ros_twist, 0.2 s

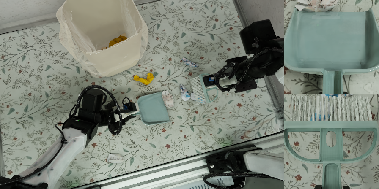R 278 -308 152, 4 8 -100, 100 -3 4, 18. L 260 32 37, -2 -77 -64, -100 -2 6, 16. Camera 180 12 741, 20 -6 -98, -24 -97 1

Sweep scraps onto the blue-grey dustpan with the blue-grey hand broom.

right_twist: {linear: {x: 0.010, y: -0.228, z: 0.003}, angular: {x: -0.07, y: -0.03, z: -0.17}}
right_gripper: {position: 0.000}
left_twist: {linear: {x: 0.048, y: -0.129, z: -0.010}, angular: {x: 0.08, y: -0.02, z: -0.16}}
left_gripper: {position: 0.000}
